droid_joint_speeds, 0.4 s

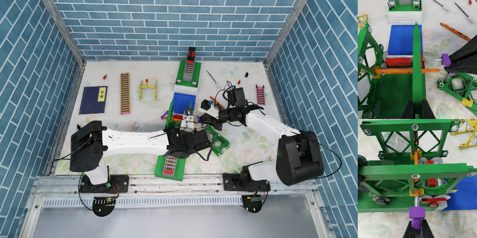R joints 14 76 41 -24 -47 -50, 251 -112 134, 15 80 -58, 98 -20 -2, 9. L joints -78 98 70 -37 -46 -56, 198 -42 162, 77 -14 -62, -19 -98 -1, 11. Camera -171 13 890, 49 -3 -87, -1 -100 2

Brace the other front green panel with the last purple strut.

[0.00, 0.00, -0.01, 0.02, 0.00, 0.01, 1.00, 0.00, 0.00, 0.00, 0.00, 0.00, 0.00, 1.00]
